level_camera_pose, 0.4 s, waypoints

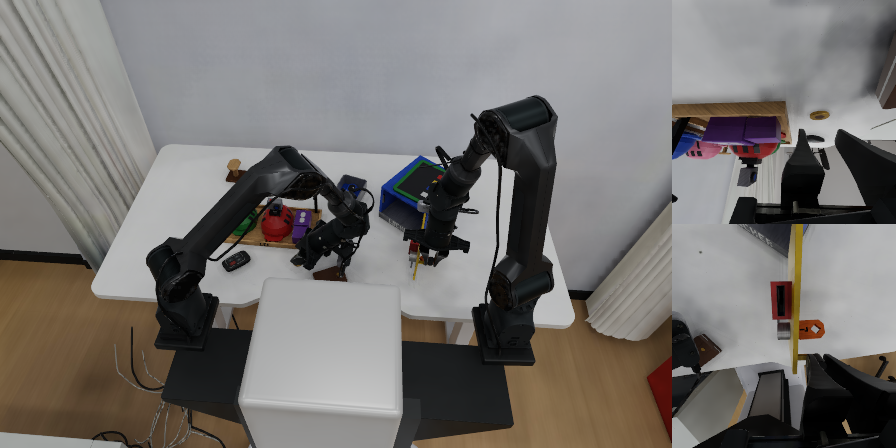R 222 872 669, -1 100 1, 97 1 -25, 14. L -97 948 745, -64 75 14, -20 2 -98, 42. Camera 983, 0 74 67, 100 0 0
R555718417499600501597501475014 L476737436436575514480502402042

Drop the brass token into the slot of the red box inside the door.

R555718417499600501597501475007 L476742436435575514480501402042
